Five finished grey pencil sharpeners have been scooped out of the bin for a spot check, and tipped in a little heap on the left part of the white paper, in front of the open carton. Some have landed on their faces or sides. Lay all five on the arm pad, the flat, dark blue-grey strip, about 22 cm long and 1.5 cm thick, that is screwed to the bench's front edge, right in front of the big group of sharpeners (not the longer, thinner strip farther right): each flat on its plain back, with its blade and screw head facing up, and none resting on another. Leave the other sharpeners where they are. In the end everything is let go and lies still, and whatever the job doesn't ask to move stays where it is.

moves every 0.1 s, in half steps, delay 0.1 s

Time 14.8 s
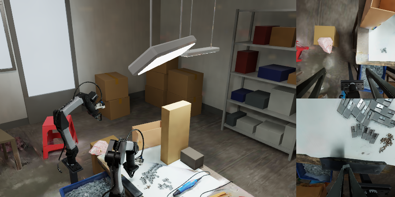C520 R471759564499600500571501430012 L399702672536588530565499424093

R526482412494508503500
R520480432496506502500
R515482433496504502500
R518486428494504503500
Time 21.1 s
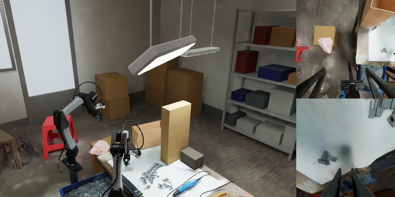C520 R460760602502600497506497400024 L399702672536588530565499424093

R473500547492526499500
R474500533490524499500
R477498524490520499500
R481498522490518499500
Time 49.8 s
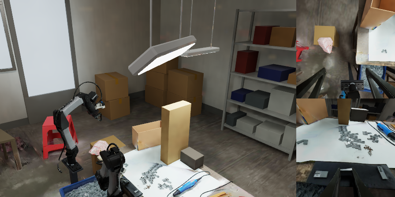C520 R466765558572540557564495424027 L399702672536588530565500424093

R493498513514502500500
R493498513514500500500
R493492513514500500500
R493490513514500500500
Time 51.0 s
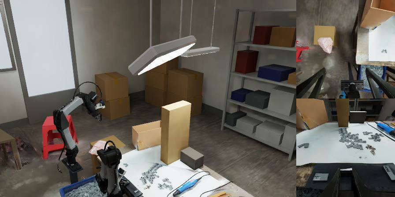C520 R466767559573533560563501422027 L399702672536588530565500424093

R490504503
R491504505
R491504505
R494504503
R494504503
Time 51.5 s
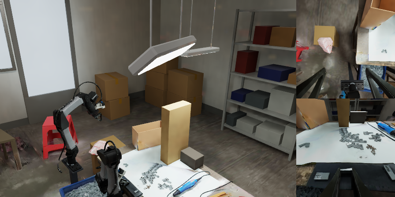C520 R465767560573533560564501423027 L399702672536588530565500424093

R496504504
R496502504
hold
hold
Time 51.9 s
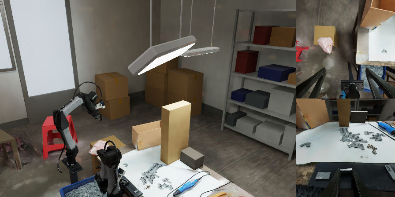C520 R465767560572534560564501423027 L399702672536588530565500424093

hold
hold
hold
R500500500500500500519
R500498500500500500519
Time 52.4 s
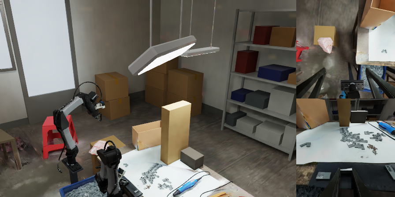C520 R465767560572534561564501423030 L399702672536588530565500424093

R502498498498502500512
R507500493
R507500493
R507500495
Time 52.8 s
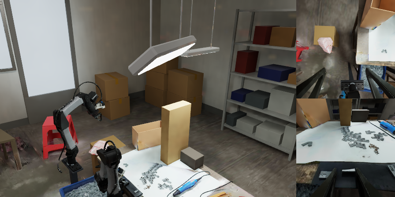C520 R464768561571535561564501424045 L399702672536588530565500424093

R507500495
R507500495
R504500496
R502500496
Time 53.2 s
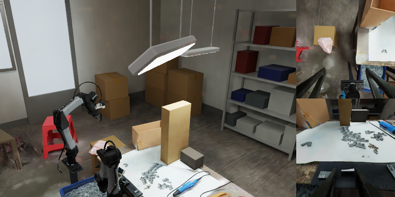C520 R464768561572535560564501423045 L399702672536588530565500424093

hold
hold
hold
hold
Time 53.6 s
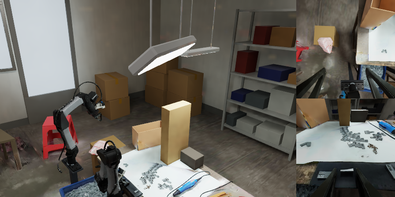C520 R464768560572535560564501423045 L399702672536588530565500424093

R500498500
R500494500
R500490500
R500486500498498502500
R500476504498500502500
R499468506498500504500
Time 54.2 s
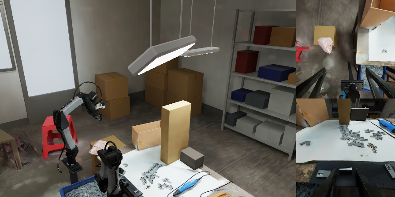C520 R464768559571539559564501423045 L399702672536588530565500424093

R499462510493500507500
R498460514491500513500
R496464516486500519500
R496472516479498522500
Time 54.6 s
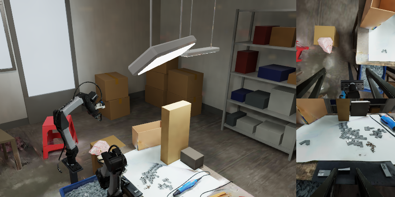C520 R464765558568546557564502423045 L399702672536588530565500424093

R496478514475496525500
R496480514473496527500
R494482515475494527500
R492482517475492527500
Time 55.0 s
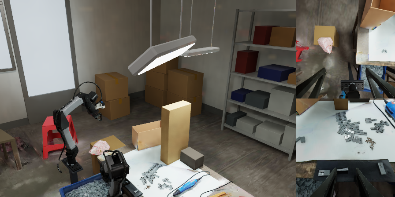C520 R465764558559566547562501421045 L399702672536588530565500424093

R492482517475492529500
R492480519477492530500
R492478521479490530500
R492480521479490530500
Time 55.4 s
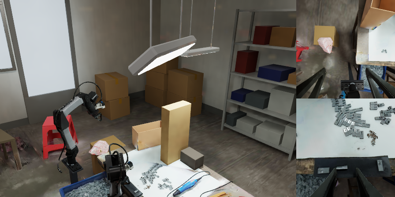C520 R465763557546582534561499421045 L399702672536588530565500424093

R494482521479490530500
R494484521477490530500
R496484522479490530500
R495484524479490530500
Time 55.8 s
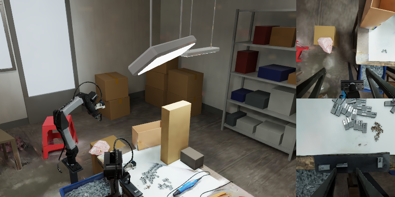C520 R465763557529594520561498420045 L399702672536588530565500424093

R498482522481490530500
R500484522481488530500
R500484520481488530500
R502486520479488530500
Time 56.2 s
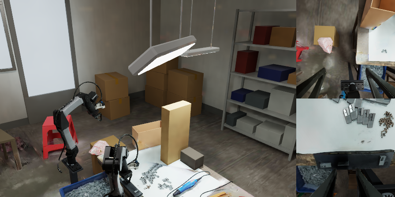C520 R464763558511599506561498420045 L399702672536588530565500424093

R502486518479488530500
R504486517479490530500
R504486515481490528500
R505488513481490526500
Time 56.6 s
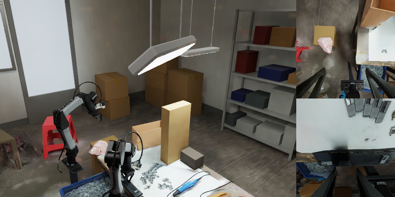C520 R464762559492599491561498421045 L399702672536588530565500424093

R505488511488490521500
R505490509490490515500
R507492509497490506500
R509498513502490500500
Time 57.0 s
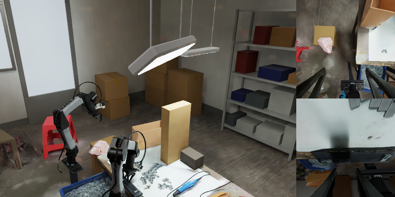C520 R464762558480596481562498421045 L399702672536588530565500424093

R512504515504492496500
R514508516507492495500
R514512516505494494500
R516518516507494495500
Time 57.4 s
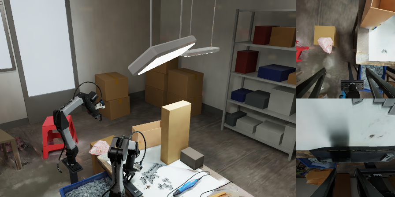C520 R463762558478595480563498422045 L399702672536588530565500424093

R516520518507494495500
R516524520507494493500
R518520522507494493500
R518520522509494493500
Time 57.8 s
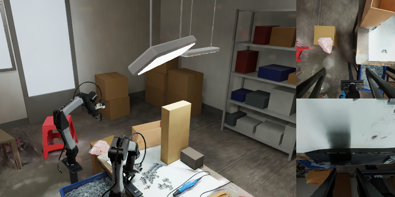C520 R463764557477595479563498422045 L399702672536588530565500424093

R518520520509494493500
R516518520509494493500
R518514520507494493500
R518510522507494493500
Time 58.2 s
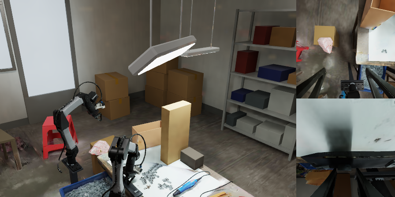C520 R463766557477595479563498422045 L399702672536588530565500424093

R518508520507494493500
R518504520509494493500
R518504520509494493500
R516504518507494493500
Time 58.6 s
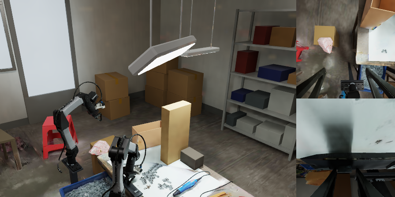C520 R463767558477595479563498422045 L399702672536588530565500424093

R516504516507494493500
R513502511505496494500
R511500509502498496500
R507498507
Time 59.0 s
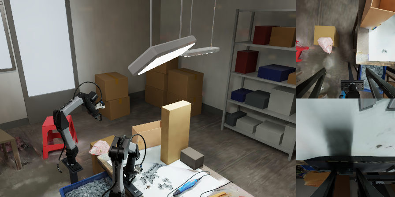C520 R464768559479596481564499423045 L399702672536588530565500424093

R505498507
R502498504
hold
hold
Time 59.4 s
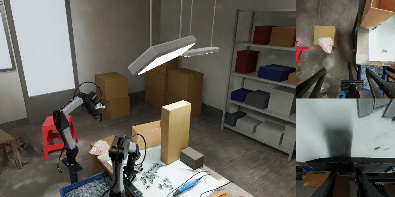C520 R465768560480596482564499424045 L399702672536588530565500424093

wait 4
R498500498500500500495
R498500498500500500495
R498500498500500500494
R498500498500500500494
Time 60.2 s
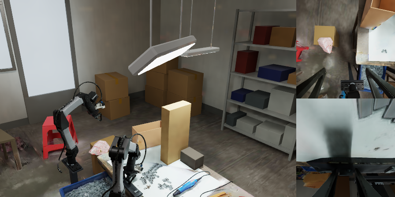C520 R465767560480596482564499424040 L399702672536588530565500424093

R500500498500500500494
R500500498500500500494
R500500498500500500494
R498500498500500500494
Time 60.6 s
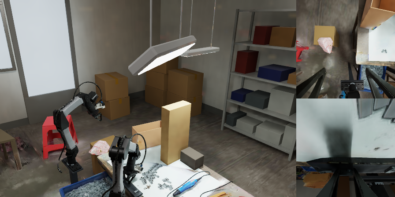C520 R465767560480596482564499424032 L399702672536588530565500424093

R498500498500500500494
R500500498500500500494
R500500498500500500494
R500500498500500500495
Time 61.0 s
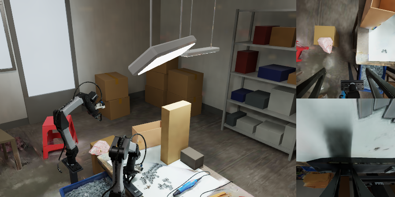C520 R465767560480596482564499424027 L399702672536588530565500424093

R498500498500500500495
R500500498500500500507
hold
hold
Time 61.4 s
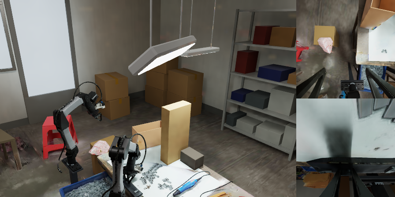C520 R465767560480596482564499424027 L399702672536588530565500424093

hold
R498490498
R498480498
R502468498505500494500
R504458498509502491500
R510460499516504482500
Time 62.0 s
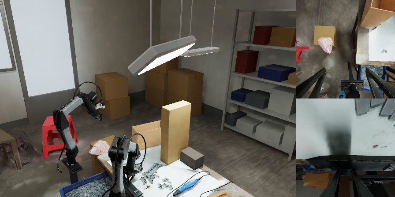C520 R465766560481597483564499423027 L399702672536588530565500424093

R511470495519506474500
R511484491521506470500
R516490500526508467500
R521490508530510463500
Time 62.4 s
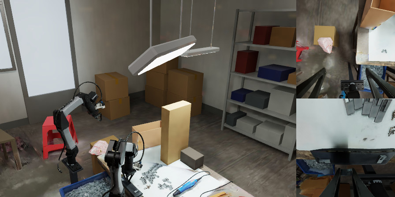C520 R465761556491599492563499423027 L399702672536588530565500424093

R525490513532510461500
R527490515535510460500
R528490517535512458500
R528488517535512456500
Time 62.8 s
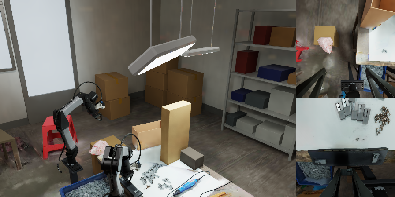C520 R466761553508600504561499421027 L399702672536588530565500424093

R530486519537512456500
R532484520539514454500
R532482520539516454500
R532480520541516452500
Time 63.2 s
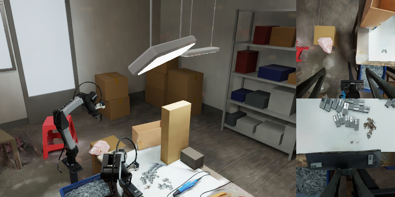C520 R468762552528595517560497420027 L399702672536588530565500424093

R532476518541516452500
R534474516542518450500
R534472516544518450500
R532472516544518450500
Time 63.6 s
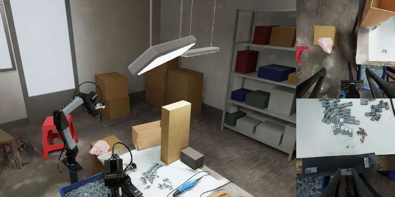C520 R470763550547583529557496418027 L399702672536588530565500424093

R531472513546518451500
R529470513545518453500
R527474511543516454500
R523482513538514464500
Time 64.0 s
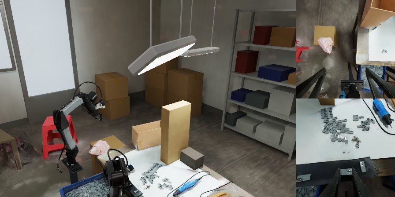C520 R473763549565566537553495416027 L399702672536588530565500424093

R518490516533512471500
R512492519528510481500
R504492521523506488500
R500492520521504494500
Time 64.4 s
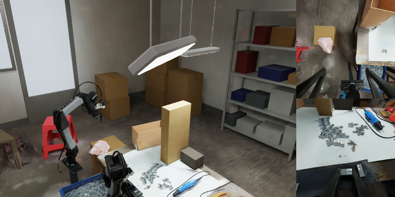C520 R476766548575554539549494413027 L399702672536588530565500424093

R500496518517502496500
R500500516513502495500
R500502514511502495500
R500500514511502493500
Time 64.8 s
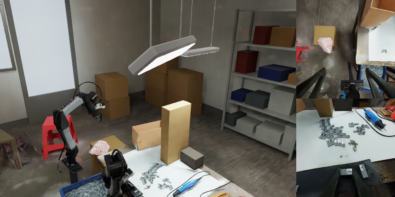C520 R476767549575553540549497413027 L399702672536588530565500424093

R501498512511502495500
R501498510508502497500
R499498510508500499500
R499498508506500499500
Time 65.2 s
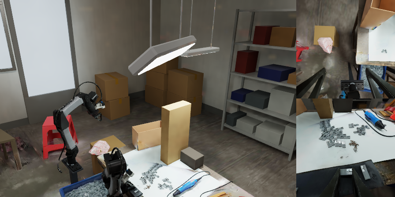C520 R476768550576551541548499412027 L399702672536588530565500424093

R499498508
R497498506
R497498506
R499498506
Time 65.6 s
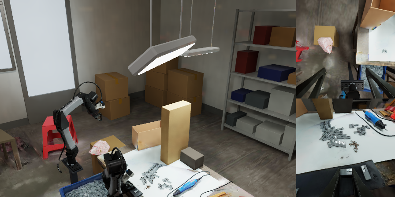C520 R476768550576550542548500412027 L399702672536588530565500424093

R497498506
R498498504
R498498504
R498498504
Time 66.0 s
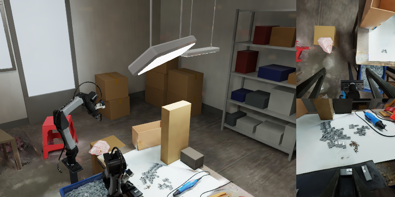C520 R476768551576549542548500412027 L399702672536588530565500424093

hold
R498498504
hold
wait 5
R500500500500500500514
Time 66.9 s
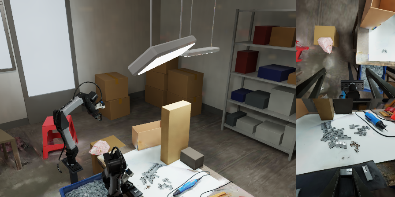C520 R476767551576549542548500412027 L399702672536588530565500424093

R500500500500500500513
R500500500500500500508
hold
hold
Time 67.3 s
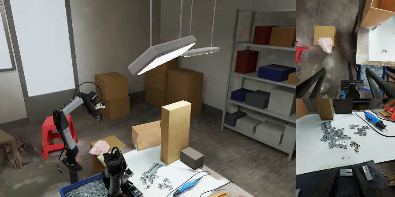C520 R476767551576549542548501412039 L399702672536588530565500424093

hold
R500496500
R500492500
R500480500
R500468498
R500454500498498500500
R502446500496494500500
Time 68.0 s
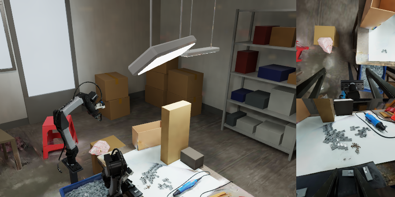C520 R475764552576549543548503412039 L399702672536588530565500424093

R501456508490482501500
R500468514486470502500
R497484524479460504500
R493498531477452504500
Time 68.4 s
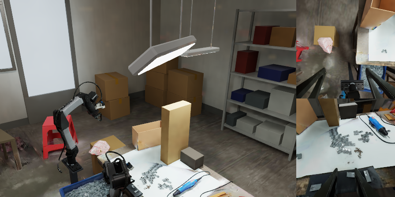C520 R475755555570551550554507416039 L399702672536588530565500424093

R485510541475446503500
R481512548479440504500
R476510554481436504500
R473506559485434506500
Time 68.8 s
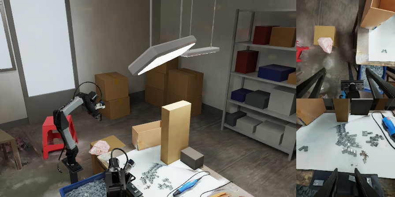C520 R475755558557559557570501428039 L399702672536588530565500424093

R469502563487432507500
R467498567489430505500
R464490571491430505500
R466482575495430506500
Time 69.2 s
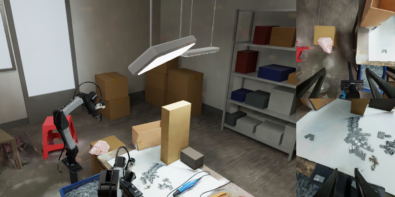C520 R474759563538569561586498449039 L399702672536588530565500424093

R468478575498430504500
R470478571498432502500
R470478569498432500500
R472480567498432500500
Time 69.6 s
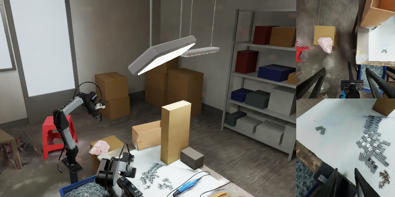C520 R472760571518577562597497475039 L399702672536588530565500424093

R473486561496434500500
R474490555492434499500
R472494549490436499500
R475496548490436497500
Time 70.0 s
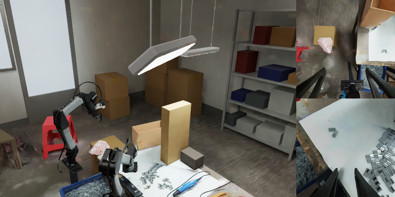C520 R470759581500581559600497504039 L399702672536588530565500424093

R475500542488438497500
R476502538488438497500
R476504536487438494500
R476504534487438494500
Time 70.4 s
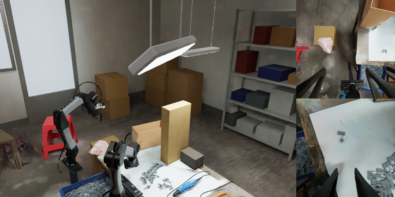C520 R468759589487585551595496531039 L399702672536588530565500424093

R474506533487438494500
R474506531487440494500
R471508527487438494500
R469510525485438494500
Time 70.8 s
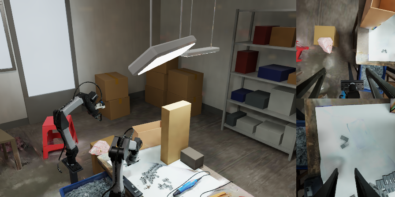C520 R468759597480590540583494555039 L399702672536588530565500424093

R469510525485440492500
R470510519487444494500
R475510507488456497500
R482510500488462497500
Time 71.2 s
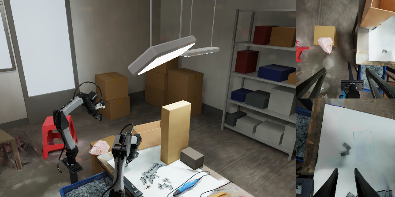C520 R465760604476593529565493576039 L399702672536588530565500424093

R486510498490468497500
R488510503490470495500
R488510503492472495500
R490510499492478497500
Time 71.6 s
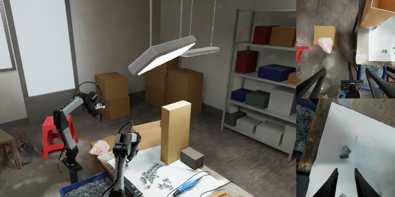C520 R464760607476594523553493584039 L399702672536588530565500424093

R490510497492480499500
R492510499492480499500
R490510503494480499500
R490510499494484499500
